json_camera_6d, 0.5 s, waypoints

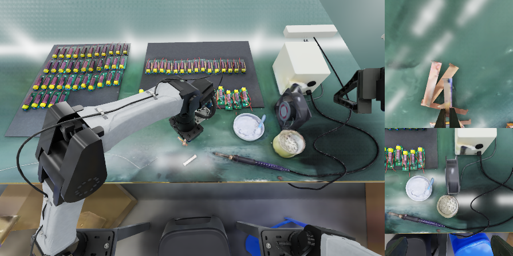R 329 -59 321, 2 -2 100, 100 -1 -2, 92. L -19 26 610, 2 44 90, 66 67 -35, 6. Camera 573, -2 -44 -90
{"right": {"position": [0.329, -0.059, 0.321], "rotation": [-0.007, -1.000, -0.024, 1.000, -0.007, -0.018], "gripper": 0.092}, "left": {"position": [-0.019, 0.026, 0.610], "rotation": [0.755, -0.596, 0.275, 0.656, 0.671, -0.345], "gripper": 0.006}}

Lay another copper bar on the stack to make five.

{"right": {"position": [0.329, -0.059, 0.321], "rotation": [-0.007, -1.000, -0.025, 1.000, -0.007, -0.017], "gripper": 0.092}, "left": {"position": [-0.023, 0.019, 0.554], "rotation": [0.762, -0.587, 0.272, 0.647, 0.678, -0.349], "gripper": 0.000}}
